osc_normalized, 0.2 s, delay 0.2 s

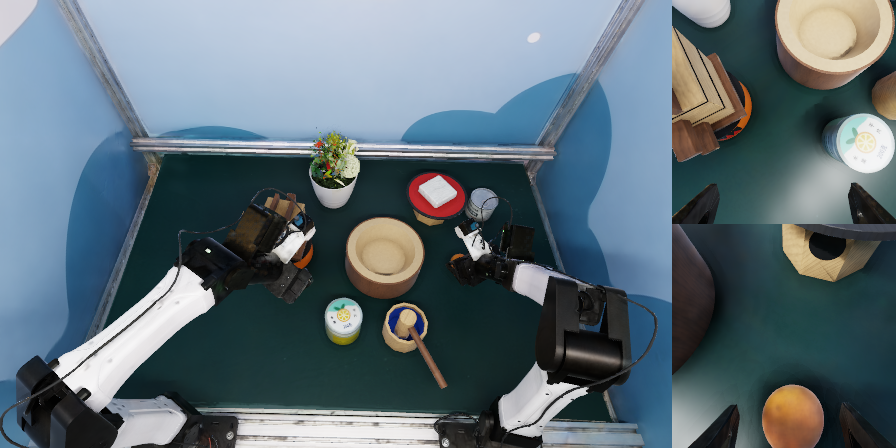R 406 -305 36, 57 34 -75, 51 -86 0, 69. L 283 101 200, 42 -35 -84, -65 -76 0, 86. Camera -80 7 901, 56 1 -83, 3 -100 1

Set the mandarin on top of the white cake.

[-0.002, -0.001, 0.002, 0.000, 0.000, 0.000, -0.45, 0.000, 0.000, 0.000, 0.000, 0.000, 0.000, -0.83]
